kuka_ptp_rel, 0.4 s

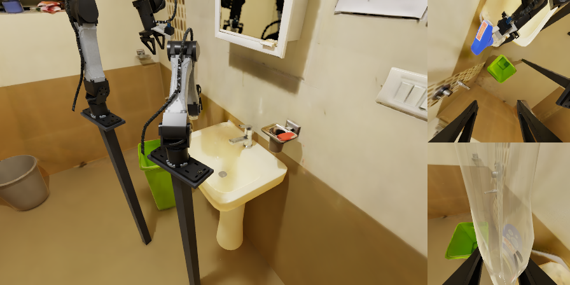R joints 36 143 55 67 -13 -10, 401 106 132, 61 71 -35, 78 -63 8, 46. L joints 3 98 99 -82 6 80, 338 227 393, 16 -10 -98, -97 -22 -14, 63. Camera -319 -622 638, 63 50 -60, 62 -78 0

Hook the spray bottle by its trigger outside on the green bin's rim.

R: PTP_REL {A1 1.59, A2 5.45, A3 8.00, A4 -1.85, A5 -10.91, A6 -2.83}
R: GRIP(2.5)
L: PTP_REL {A1 -0.74, A2 0.41, A3 0.02, A4 -0.12, A5 -0.15, A6 4.85}
L: GRIP(61.8)
